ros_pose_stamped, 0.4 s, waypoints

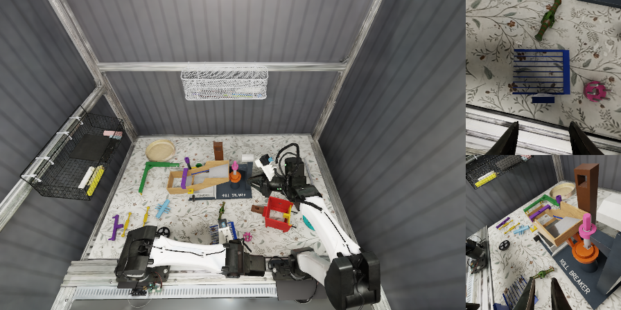R 277 -125 235, 35 87 -35, 81 -47 -35, 16. L 69 -29 98, 50 10 -86, 21 -98 1, 50. Camera -119 -55 894, 63 0 -78, -1 -100 -1
right_pose: {position: {x: 0.2766, y: -0.1252, z: 0.2352}, orientation: {x: -0.757, y: -0.321, z: -0.402, w: 0.404}}
right_gripper: {position: 0.0158}
left_pose: {position: {x: 0.0688, y: -0.0287, z: 0.0978}, orientation: {x: -0.960, y: -0.101, z: -0.261, w: 0.024}}
left_gripper: {position: 0.0500}

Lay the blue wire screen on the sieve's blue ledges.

right_pose: {position: {x: 0.2768, y: -0.1248, z: 0.2362}, orientation: {x: -0.758, y: -0.326, z: -0.401, w: 0.399}}
right_gripper: {position: 0.0152}
left_pose: {position: {x: 0.0704, y: -0.0278, z: 0.0956}, orientation: {x: -0.959, y: -0.097, z: -0.263, w: 0.028}}
left_gripper: {position: 0.0512}
